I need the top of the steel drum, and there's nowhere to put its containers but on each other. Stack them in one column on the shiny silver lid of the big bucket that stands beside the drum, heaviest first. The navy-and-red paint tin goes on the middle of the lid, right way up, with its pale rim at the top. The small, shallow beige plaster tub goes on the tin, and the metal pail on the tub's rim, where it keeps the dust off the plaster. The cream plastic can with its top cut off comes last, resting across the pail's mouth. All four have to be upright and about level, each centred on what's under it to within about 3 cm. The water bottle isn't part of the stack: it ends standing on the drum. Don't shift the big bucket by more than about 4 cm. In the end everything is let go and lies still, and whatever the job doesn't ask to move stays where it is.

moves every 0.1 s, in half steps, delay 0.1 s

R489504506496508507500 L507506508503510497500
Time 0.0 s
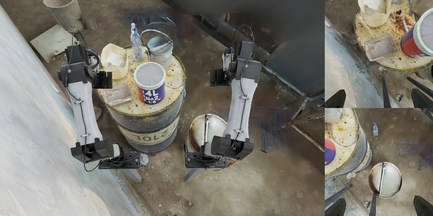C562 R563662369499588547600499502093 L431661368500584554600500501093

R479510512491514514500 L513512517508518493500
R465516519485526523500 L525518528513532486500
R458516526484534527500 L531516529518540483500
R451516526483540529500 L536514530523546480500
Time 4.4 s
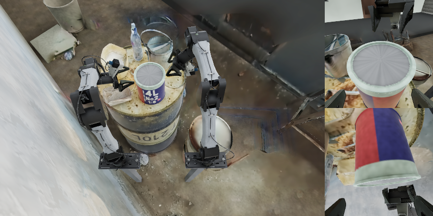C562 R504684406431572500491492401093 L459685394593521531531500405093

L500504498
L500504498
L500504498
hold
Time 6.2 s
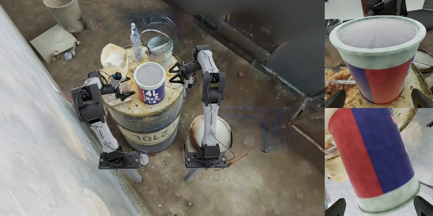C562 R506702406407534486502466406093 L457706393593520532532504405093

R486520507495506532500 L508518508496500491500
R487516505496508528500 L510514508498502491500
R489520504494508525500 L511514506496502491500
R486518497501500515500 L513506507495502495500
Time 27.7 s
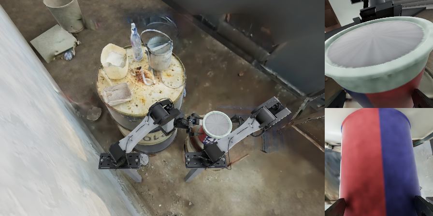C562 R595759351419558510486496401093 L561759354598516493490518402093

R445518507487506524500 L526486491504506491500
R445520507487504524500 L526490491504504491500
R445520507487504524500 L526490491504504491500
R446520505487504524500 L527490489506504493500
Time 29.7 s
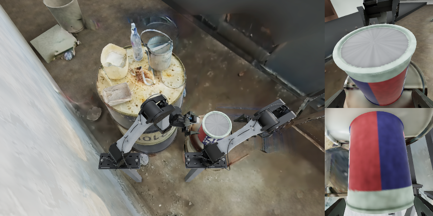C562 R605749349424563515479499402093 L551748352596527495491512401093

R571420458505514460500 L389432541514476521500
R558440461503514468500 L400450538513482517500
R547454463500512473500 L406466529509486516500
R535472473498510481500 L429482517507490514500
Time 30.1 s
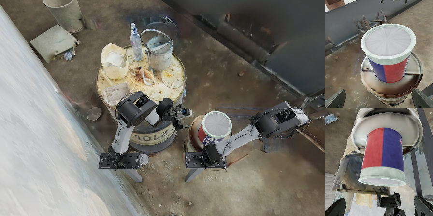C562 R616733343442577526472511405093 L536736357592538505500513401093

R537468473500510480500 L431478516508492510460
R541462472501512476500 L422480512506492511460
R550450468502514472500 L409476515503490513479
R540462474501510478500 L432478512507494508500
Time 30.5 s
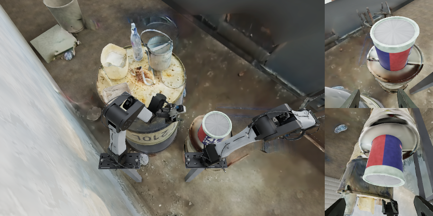C562 R622725339453583531468517407093 L525731360589545510505514401053

R542462474501510478500 L432480510507496508500
R549458474501512476500 L423488504502496511500
R558442470503514468500 L410480509502494511500
R553450475502512472500 L433480508505496505500
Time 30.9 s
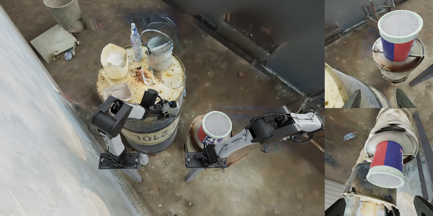C562 R626718335463586535465522409093 L514727363585551514509513401051

R550454478502510474500 L437480509507498506500
R548460478501510476500 L429482507505496507500
R551456474501512476500 L419472517507494508500
R545460479501510478500 L442470522512498503500
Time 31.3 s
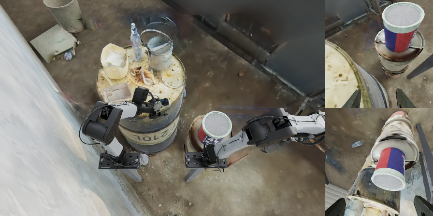C562 R631710332475589539463528411093 L502724364581556516513510401051

R536474487499506484500 L443468525514498503500
R526490495500504490500 L434470520509496506500
R524498495499504494500 L421468524509494506500
R521498496499504494500 L442470524514498503500
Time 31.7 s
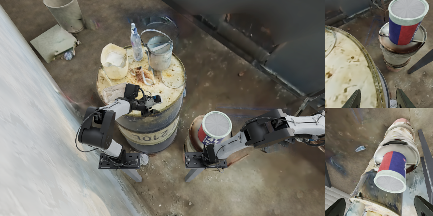C562 R633707330481590540463531413093 L491721367578559520517510402051

R521498496499504494500 L442472524513498505500
R521498496499504494500 L433474518509496506500
R519498496499502496500 L419470525510494508500
R513500497 L438474523513498507500
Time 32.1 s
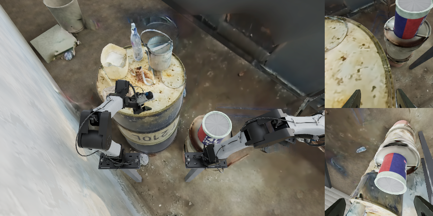C562 R635706330483590540463532413093 L480717369575562523521510403051

R507504497 L438478523513498507500
R502508498 L430482520508496508500
R502508498 L415482523506494510500
R500508498 L437488519507496508500
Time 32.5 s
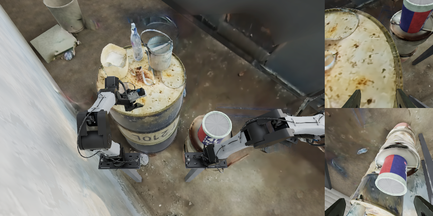C562 R636705330485590540463533413093 L469713372571565527525512404051

R500508500 L434496520505496507500
R500506500 L425502514500496508500
R500504500 L409500521499492512500
L431502518502496511500
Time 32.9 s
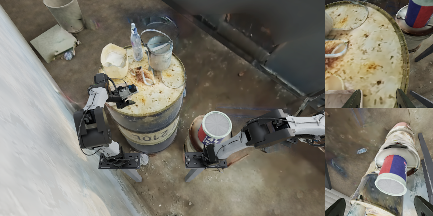C562 R636706330484590540463532413093 L460711374568567530529513405051

L429506517501496513500
L427512515497496512500
L421514516497494514500
L430516513497494512500
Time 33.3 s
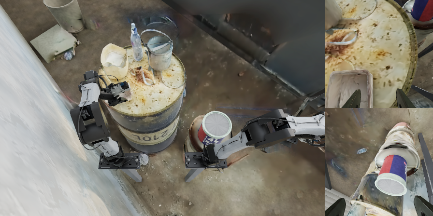C562 R636706330484590540463532413093 L447709378563570533532515406051

L449514507498496510500
L468526507496498507500
L480534508497500505500
L482540506495498503500
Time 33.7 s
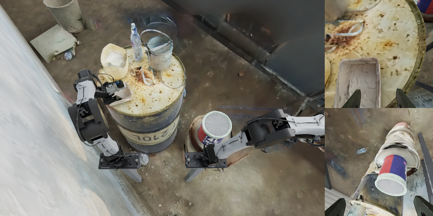C562 R636706330484590540463532413093 L441709380560572534534516407051

L484538507
L487538503495498503500
L490540500493498503500
L490542498491498502500
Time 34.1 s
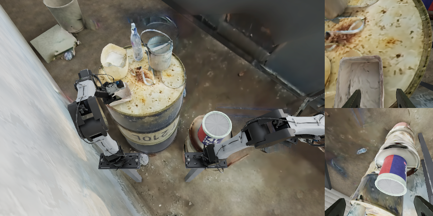C562 R636706330484590540463532413093 L440712382559573535533517407051

L492542498492498500500
L495538495492498500500
L495532493492498500500
L498530491492498500500
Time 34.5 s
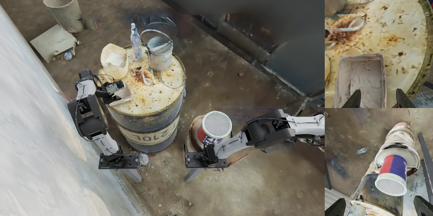C562 R636706330484590540463532413093 L439714383558574534533517407051

L498528491494498499500
L498528491494498499500
L498528489492498498500
L501526488492498498500
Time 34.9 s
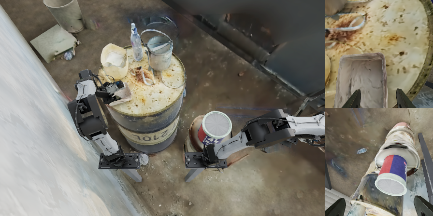C562 R636706330484590540463532413093 L439714383557574535533518407051

L498518491494498499500
L497508495
L498504498
L498502500
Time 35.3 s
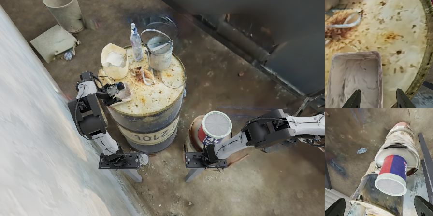C562 R636706330484590540463532413093 L439717382558575532533514407051

hold
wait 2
L503516505
L507532508
L510532502
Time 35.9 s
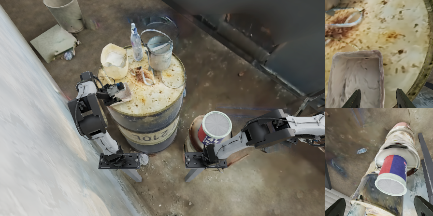C562 R636706330484590540463532413093 L438719383557575534534516407051

L515530499
L516524503
L516524503
L518522502
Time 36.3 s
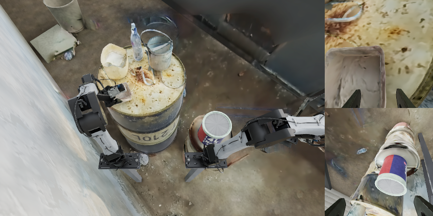C562 R636706330484590540463532413093 L438724383557575535536515408051

L518518502
L518516504
L518516504
L520518502
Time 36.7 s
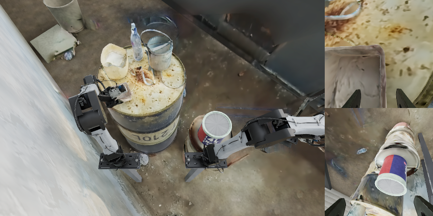C562 R636706330484590540463532413093 L439727384557575535536515408051

L518514500
L516508499
L515504499
L514502501
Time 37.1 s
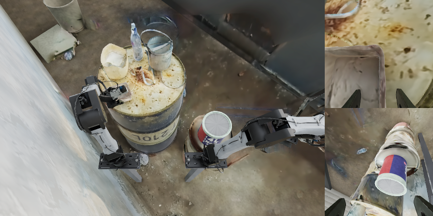C562 R636706330484590540463532413093 L439729384557575534536514408051

L515502499500506500500
L515502499500506500500
L510502500
L506500499
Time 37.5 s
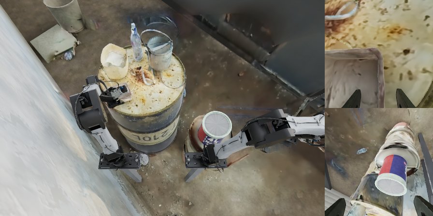C562 R636706330484590540463532413093 L441729384557575533535514407051

hold
hold
L500500500500502500460
L500498500500502500460
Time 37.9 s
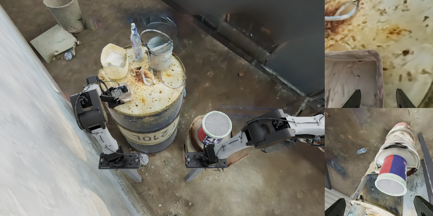C562 R636706330484590540463532413093 L441729384558575533535514407051

L500498500500502500472
L500498500500500500489
L499496504502500500496
L499496504502500500495
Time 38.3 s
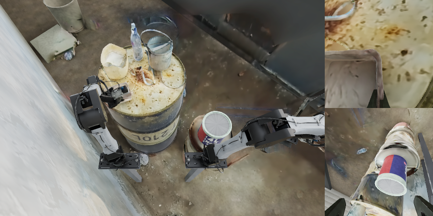C562 R636706330484590540463532413093 L441729384558575532534513407006

L499498504502500500495
L500472502
L502446500
L501412504
L495378511508498502495
L491388523518496504495
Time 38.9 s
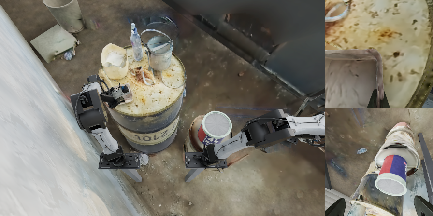C562 R636706330484590540463532413093 L443728381559576526532508406006

L485410532523496505495
L489432532524498503495
L492440529520498500495
L494442527520498500495
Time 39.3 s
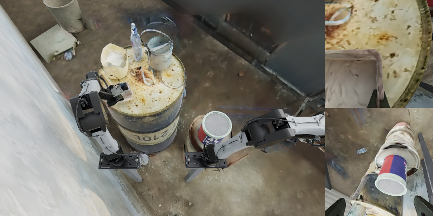C562 R636706330484590540463532413093 L443721380558578525532506406006

L494440529521498498495
L494444525519498498495
L498458518515498497495
L501478506507500495495
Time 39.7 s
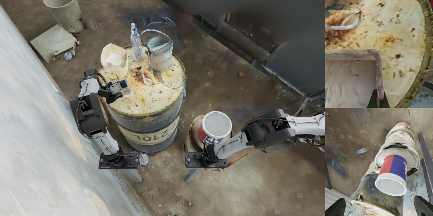C562 R636706330484590540463532413093 L442716383557577530533512406006

L502496500
hold
hold
hold
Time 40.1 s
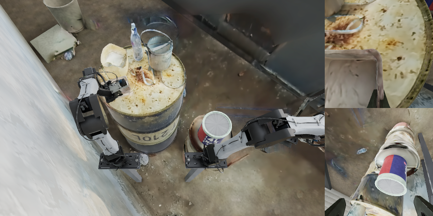C562 R636706330484590540463532413093 L442714384558575532533514407006

hold
L528504494500508500495
L558504488500518500495
L558504486500518500495
L576504480500522500495
L582504473500524500495
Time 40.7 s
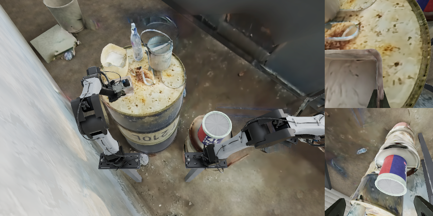C562 R636706330484590540463532413093 L448713384560575528527514405006

L594506465498526502495
L573510467496520501495
L571514466496518501495
L575516465496520501495
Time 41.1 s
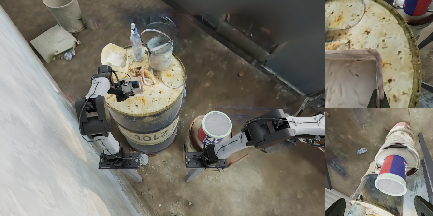C562 R636706330484590540463532413093 L459712382563574521515515402006

L587516459496524501495
L572514462496520501495
L567514463495518503495
L572514462497520503495
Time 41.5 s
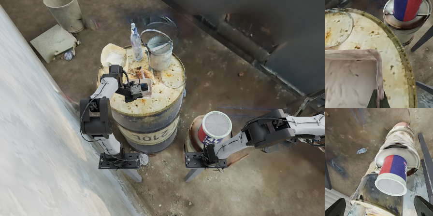C562 R636706330484590540463532413093 L472712378566574513503515401006

L585514459497524503495
L567514463497520503495
L563514465497518503495
L568514468497518503495
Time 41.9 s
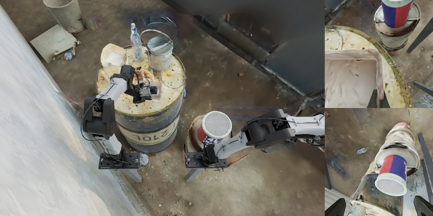C562 R636706330484590540463532413093 L484712374567574505491515402006

L579516464499522504495
L566516471497518505495
L563516475497518505495
L568518478499518506495
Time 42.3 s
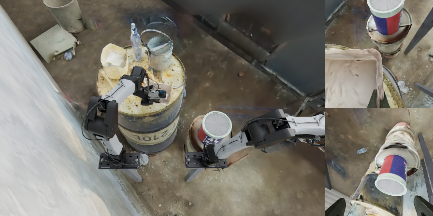C562 R636706330484590540463532413093 L495712369568573497479515403006

L581518477499522506495
L565516481499518506495
L565516483501516506495
L570518480501518506495
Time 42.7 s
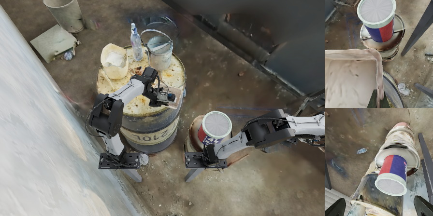C562 R636706330484590540463532413093 L506712365567573489468514406006

L583518477501520506495
L568518480501518504495
L565518481501516504495
L570518480501518504495
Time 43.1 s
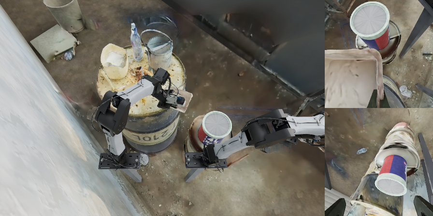C562 R636706330484590540463532413093 L517712361565574482459514410006

L581518475503520505495
L567520476503518505495
L565522473501516506495
L569522476501518506495
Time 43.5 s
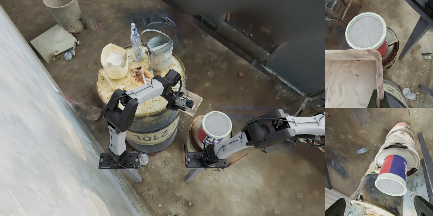C562 R636706330484590540463532413093 L529713358563573475449515415006

L578522472501520506495
L562522470503516507495
L563524467503518507495
L566526469503518507495
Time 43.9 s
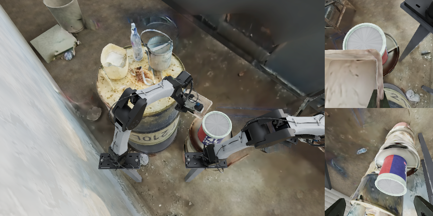C562 R636706330484590540463532413093 L540714354560573469441515421006

L581528468503522505495
L562528470503518507495
L561530466503520505495
L565532465503522505495
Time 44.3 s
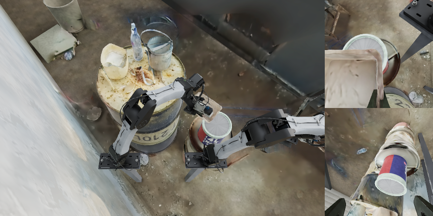C562 R636706330484590540463532413093 L551715350557573463433514427006

L577534464505526503495
L559532464505522503495
L557540463505524503495
L554544467503524503495
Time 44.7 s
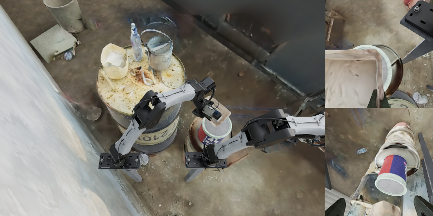C562 R636706330484590540463532413093 L561718346553574458427514433006

L558548470506524501495
L546548467504522501495
L529548471503516503495
L517544479502512500495
